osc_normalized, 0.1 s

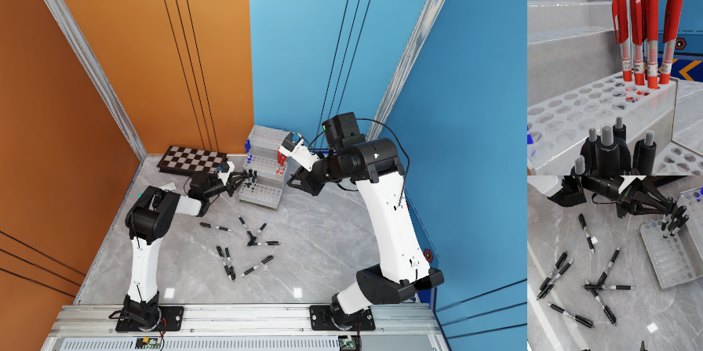R 264 -138 397, 36 56 -74, 83 -56 -3, 27. L 485 23 154, 47 -88 2, -88 -47 -6, 15. Camera -126 -55 878, 65 0 -76, 0 -100 0

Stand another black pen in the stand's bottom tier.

[0.000, 0.000, 0.000, 0.000, 0.000, 0.000, 0.42, 0.013, -0.013, -0.026, 0.025, 0.033, 0.002, 1.00]
